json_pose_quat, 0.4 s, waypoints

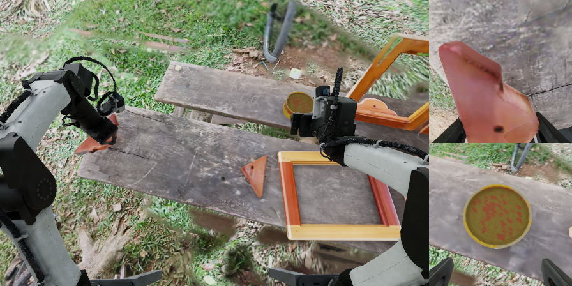R 483 -306 65, 75 0 -66, 1 -100 1, 94. L 439 345 52, -1 0 -100, -58 -81 0, 71. Camera 93 2 699, 43 -1 -90, -2 -100 0
{"right": {"position": [0.483, -0.306, 0.065], "rotation": [0.001, 0.910, 0.003, 0.414], "gripper": 0.094}, "left": {"position": [0.439, 0.345, 0.052], "rotation": [0.000, -0.952, 0.305, 0.004], "gripper": 0.071}}

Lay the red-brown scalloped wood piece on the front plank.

{"right": {"rotation": [0.001, 0.910, 0.003, 0.415]}, "left": {"position": [0.408, 0.189, 0.050], "rotation": [0.003, -0.987, 0.163, 0.003], "gripper": 0.048}}
